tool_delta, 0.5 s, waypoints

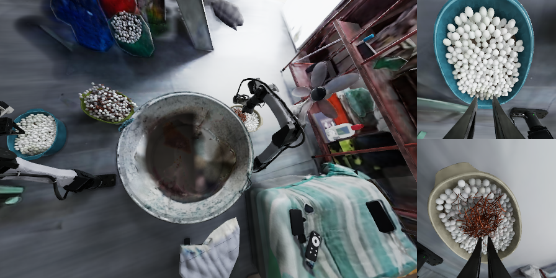R 381 710 411, -2 100 5, 38 -4 92, 7. L -781 706 181, -1 100 0, 98 1 20, 23. Camera 850, 18 95 26, 98 -19 0

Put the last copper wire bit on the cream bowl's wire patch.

R493498534505495502495 L500500500500500500499
